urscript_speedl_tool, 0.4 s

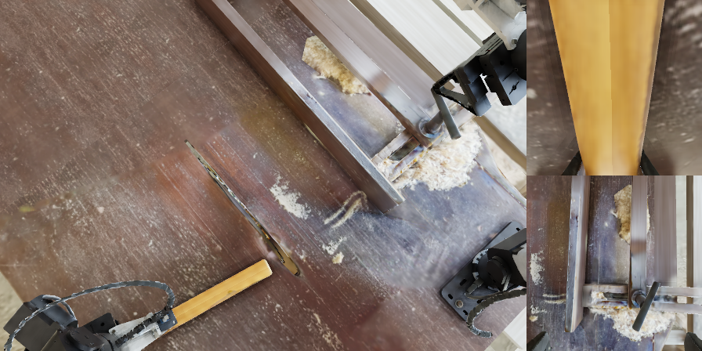R 257 476 272, -32 88 35, 75 1 66, 93. L -246 762 -98, -7 99 -7, 48 -3 -88, 33. Camera 780, 0 97 26, 100 0 0

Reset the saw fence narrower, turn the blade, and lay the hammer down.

speedl(in_tool([0.000, 0.000, 0.000, 0.00, 0.00, 0.00]), a=5) # right
rq_move(0) # right
speedl(in_tool([-0.003, -0.001, 0.002, 0.00, 0.00, 0.00]), a=5) # left
rq_move(255) # left
